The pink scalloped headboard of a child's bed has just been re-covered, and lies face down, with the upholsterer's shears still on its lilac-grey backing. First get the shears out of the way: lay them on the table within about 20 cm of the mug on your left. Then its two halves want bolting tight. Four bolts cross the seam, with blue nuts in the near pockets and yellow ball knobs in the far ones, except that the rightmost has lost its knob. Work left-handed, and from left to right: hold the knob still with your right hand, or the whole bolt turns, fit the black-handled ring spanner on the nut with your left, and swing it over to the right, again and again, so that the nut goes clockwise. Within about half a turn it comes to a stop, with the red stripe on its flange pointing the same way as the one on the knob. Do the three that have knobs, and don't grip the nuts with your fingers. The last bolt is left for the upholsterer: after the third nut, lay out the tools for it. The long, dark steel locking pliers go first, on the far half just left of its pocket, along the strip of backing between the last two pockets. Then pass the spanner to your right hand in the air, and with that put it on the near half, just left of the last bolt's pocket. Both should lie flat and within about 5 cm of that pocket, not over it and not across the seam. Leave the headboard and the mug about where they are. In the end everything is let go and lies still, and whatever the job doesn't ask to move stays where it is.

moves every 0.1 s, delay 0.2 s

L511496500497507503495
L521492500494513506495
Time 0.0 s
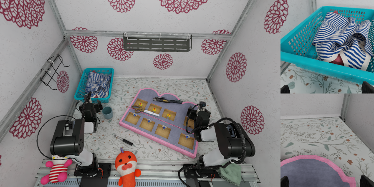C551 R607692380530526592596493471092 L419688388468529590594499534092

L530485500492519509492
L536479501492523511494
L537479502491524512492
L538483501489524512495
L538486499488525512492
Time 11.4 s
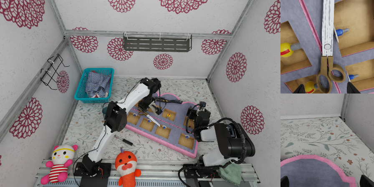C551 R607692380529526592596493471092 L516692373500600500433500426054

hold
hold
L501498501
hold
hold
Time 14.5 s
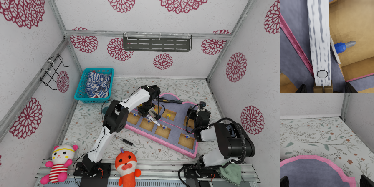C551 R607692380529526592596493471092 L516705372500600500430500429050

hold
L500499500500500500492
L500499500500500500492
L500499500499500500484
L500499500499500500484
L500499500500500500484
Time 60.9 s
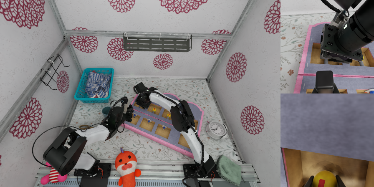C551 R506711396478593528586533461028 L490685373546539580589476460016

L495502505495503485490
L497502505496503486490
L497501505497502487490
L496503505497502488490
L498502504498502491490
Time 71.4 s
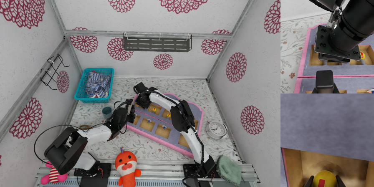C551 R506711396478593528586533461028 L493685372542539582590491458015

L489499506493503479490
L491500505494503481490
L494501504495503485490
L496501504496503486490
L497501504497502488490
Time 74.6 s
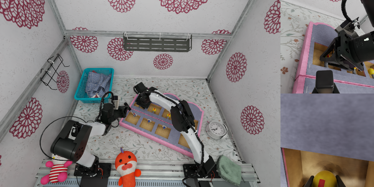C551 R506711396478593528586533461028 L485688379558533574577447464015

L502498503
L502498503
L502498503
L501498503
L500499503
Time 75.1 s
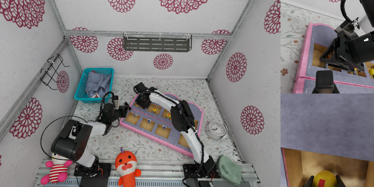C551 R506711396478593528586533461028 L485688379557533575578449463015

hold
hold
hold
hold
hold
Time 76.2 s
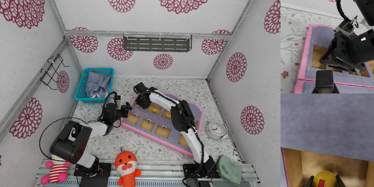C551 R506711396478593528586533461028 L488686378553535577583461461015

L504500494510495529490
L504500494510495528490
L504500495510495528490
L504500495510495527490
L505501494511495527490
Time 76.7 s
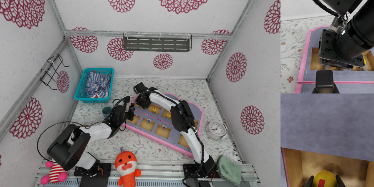C551 R506711396478593528586533461028 L495684375541537583590493458015

L506501494511496526490
L509503493508498521490
L511504492506500516490
L509504493504501512490
L502503497499502501490
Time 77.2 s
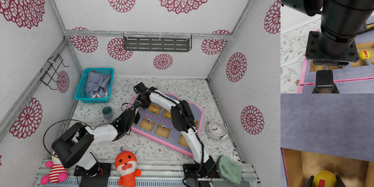C551 R506711396477593527585533460028 L500684372532537588589520459015

L497501499494503490490
L492502501493502488490
L490502501493501489490
L492503499495501491490
L493504495496500495490
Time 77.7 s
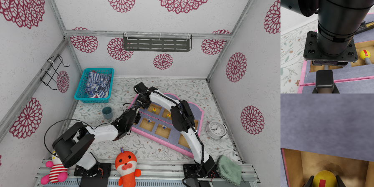C551 R506711396477593527585533460028 L500684372533538586589517458015

L493506492496500497490
L493506489497499499490
L493506486497500500490
L493506487
L493504489499499499490
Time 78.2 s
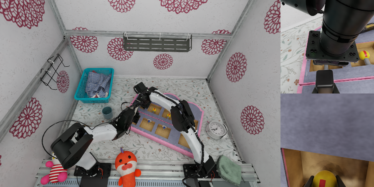C551 R506711396477593528585533460028 L499684372534538586589515458015

L494502491500499499490
L494502492
L494502494
L495502494
L495501494
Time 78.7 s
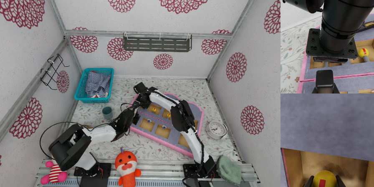C551 R506711396477593528585533460028 L499684371534539586589515458015

L495501494
L495501494
L496501496
L498501498
hold
hold
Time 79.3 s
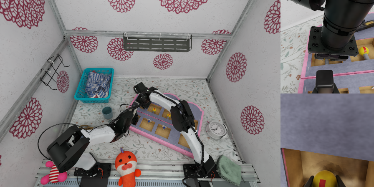C551 R506711396477593528585533460028 L497685370534538586590515458015

hold
hold
R501500501500500500515 L499501497
R501501501500500500515 L497501494
R501501499500500500513 L494504489499500502490
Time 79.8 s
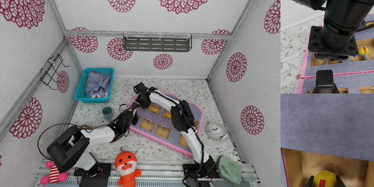C551 R506711396477593528586533460028 L497685369534538586590514459015

R498502499499501502500 L492508486497500503490
R502491494 L490502483495499504490
R506481488497501501500 L488498481493499505490
R511467485498501502500 L493480485494499501490
R514459483500500504500 L498468490494498498490
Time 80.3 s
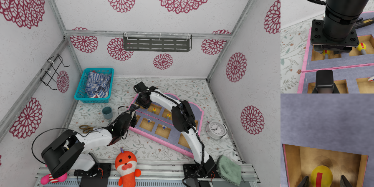C551 R508706394480594528587530462041 L495683364534539586590513458015

R524470482500500504500 L509468494494498491490
R532485482500500504500 L517471495494498486490
R527502489499501504500 L514488495494499488490
R527512494498501505500 L516496494493499487490
R526515494499501505500 L518496493493499485490
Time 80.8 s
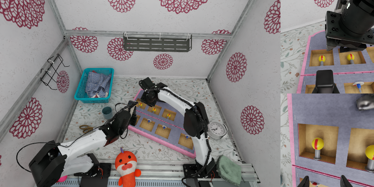C551 R518689385479593531588532465041 L498670361539537585591500458015

R525516492499500505500 L521494493494500484490
R524518494499501506505 L525496493494500481490
R522523498500502506505 L530499493494500477490
R510536502498502505500 L528512493494501482490
R499543507497502505500 L521524494495501487490
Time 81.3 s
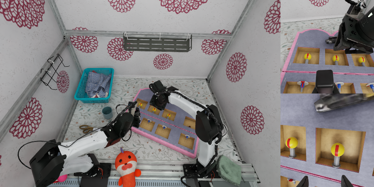C551 R532692380479593531588532464045 L505670356546535582589478459015

R489534510498502506500 L510521498497500493490
R488537509497502505500 L506520500499500497490
R490541506495502504500 L505515502500500499490
R491542504494502503500 L504518502
R492542503494502503500 L504519504
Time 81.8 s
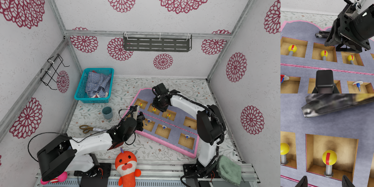C551 R533697382478592533587533464045 L509678354550535579586468460015

R492540502494502503500 L504515507
R492538502494502503500 L505510508500501501490
R493536501494502503500 L505508507
R494533500494502503500 L504506508
R494529500495502504500 L505506509
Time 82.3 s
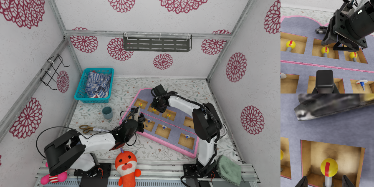C551 R532703384479592532587532464045 L510684355550536579586468460015

R495527499495502503500 L506505510
R495527498495502503500 L507503510
R496528497494502503500 L507500508
R496528497494502503500 L507497507
R497525497494502503500 L508495506
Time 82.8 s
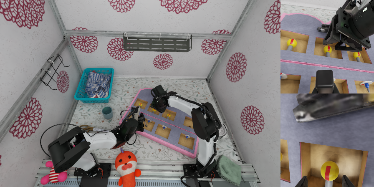C551 R532704385478592532587533464045 L510686357549537579587468461015

R497515498496502502500 L507496506
R497504500 L507496506
R498498501 L506497505
R499498501 L505498504
L503499502
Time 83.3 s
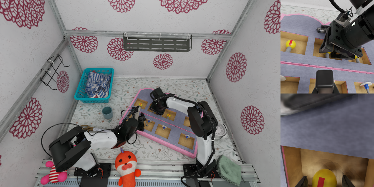C551 R531711383477593528586533461045 L511686358550536579586468460015

hold
hold
hold
hold
hold
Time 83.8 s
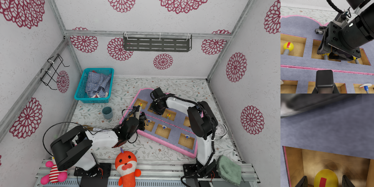C551 R531711384477593528586533461045 L512685359551536578586469459015

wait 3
L500498502499499500490
L501496504
L501497505
L500502503
L499508502497499502490
L499509502496499503490
L499509501497499502490
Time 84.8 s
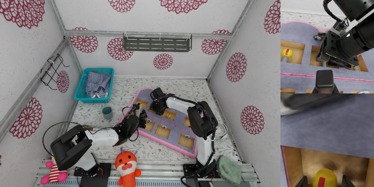C551 R531711383477593527586533460045 L513682361551533580585468459015

L498507499497500502490
L498507498497500502490
L498507498497500501490
L498507498497500502490
L498507498497500502490
L498507498498500502490
L497506498
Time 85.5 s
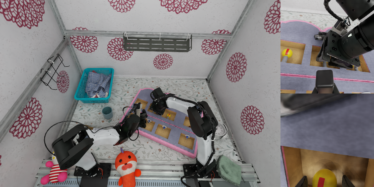C551 R531711383477593528586533460045 L513683362550535579586468460015

L498506497
L498506497
L498506497
L498506497
L498506497
L496504495498500502490
L495502492497500501490
L493502489
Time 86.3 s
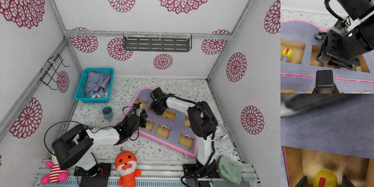C551 R531710383477593528586533460045 L513683362550535579586467460015

L493502487499500500490
L496498490
L501491496504500496490
L503488501506499495490
L503488503506499495490
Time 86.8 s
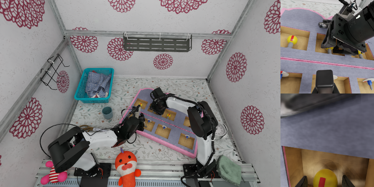C551 R531710383477593528586533460045 L510688357548543576587471461015

L505486505506499494490
L505486507506499495490
L506486508506499495490
L507486509506499495490
L507486508505499495490
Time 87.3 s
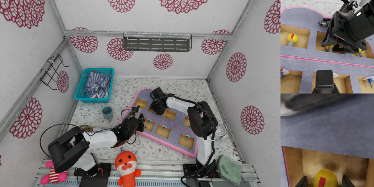C551 R531710383477593528586533460045 L510688357548543576587471461015

L507486507505499495490
L506486507505499495490
L506486507505499495490
L506486507505499495490
L506486507505499496490
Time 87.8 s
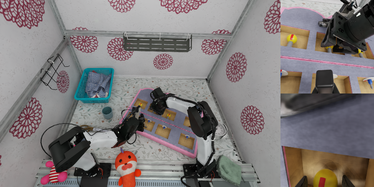C551 R531710383477593528586533460045 L510688357548542577587470461015

L505486506505499496490
L504487505504500496490
L503489503503500497490
L502493502
L501496501
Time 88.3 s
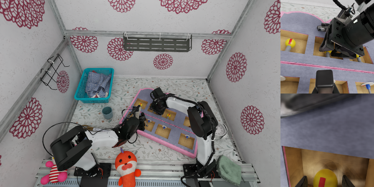C551 R531710383477593528586533460045 L511686359549538578586468461015

L499498500
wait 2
L500498501
L500496503
L501496504
L501498504
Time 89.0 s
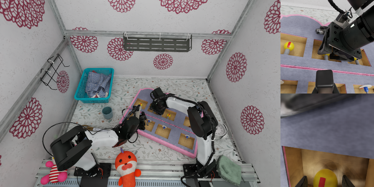C551 R531710383477593528586533460045 L512685359550537579586468460015

L501502503
L502503504
L502503504
L501503503
L501503503
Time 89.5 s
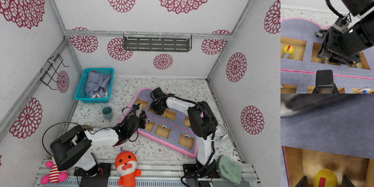C551 R531710383477593528586533460045 L512683360550536579586468460015

L501503503
L500503503
L500503503
L500502503
L500501502
hold
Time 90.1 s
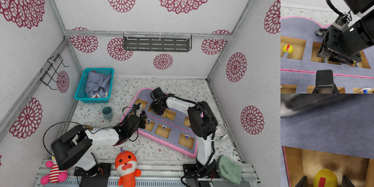C551 R531710383477593528586533460045 L513684361550537578586468460015

hold
hold
R501500500500500500460 L501499500
R500500500500500500460 L501500501
R500500500500500500474 L502500502
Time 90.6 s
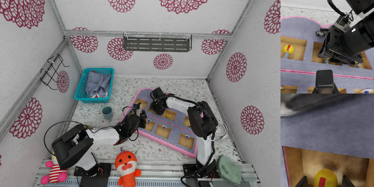C551 R531711383477593528586533460027 L513684361549538578586468461015

R500500500500500500473 L503501504
R500499500500500500473 L503501506500500499490
L501500507
L502498507
L503495507501500500490
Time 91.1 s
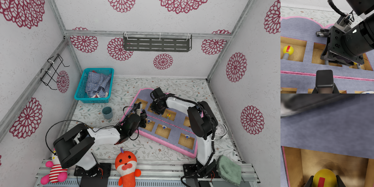C551 R531711383477593528586533460028 L513685363549538579587468461015

L505494507502500503490
L506495507503500505490
L505495506503499504490
L506496505504499504490
L506496503505499505490
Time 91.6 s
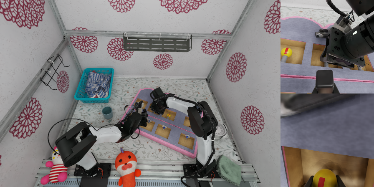C551 R531711383477593528586533460028 L515685364549539578587471460015

L506497502505499505490
L504498502504499503490
L501498502503499502490
hold
hold
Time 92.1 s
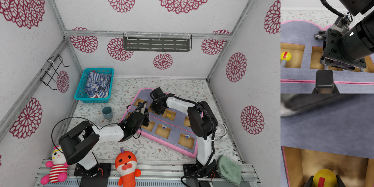C551 R531711383477593528586533460028 L517685365547539579588477459015

hold
L499499499504497505490
L498499498507496510490
L499499497509495516490
L500500497509496520490
L504500496510496523490
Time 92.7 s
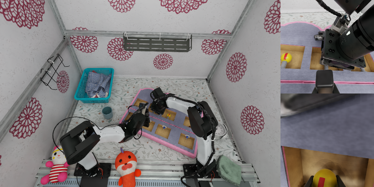C551 R531711383477593528586533460028 L518684364544537581590485458015

L505500496510496525490
L506501496511496526490
L507501495511496526490
L507502495511496526490
L507502496510497525490
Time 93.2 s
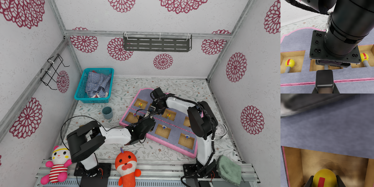C551 R531711383477593528586533460028 L524684360535536586590513458015

L507503496510497525490
L508503496510497525490
L509504495511497525490
L509505495511497524490
L509506495508498519490
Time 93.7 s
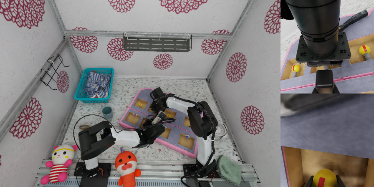C551 R531711383477593528586533460028 L531686357525533591582543462015

L511508495506499514490
L503502499500500501490
L496497502494501489490
L491496503493500486490
L488496504492500486490
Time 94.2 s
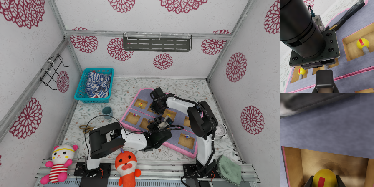C551 R531711383477593528586533460028 L534688356520530594574558466015

L491498501494500490490
L492500498495500494490
L493502495496499497490
L493503492496499498490
L493503489497500500490
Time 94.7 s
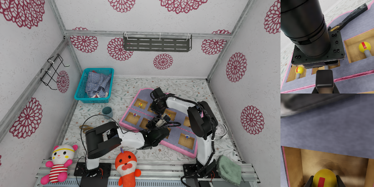C551 R531711383477593528586533460028 L533687357522531592579550465015

L493503489497500501490
L492502490498501501490
L492500491499502500490
L493500492
L494500493
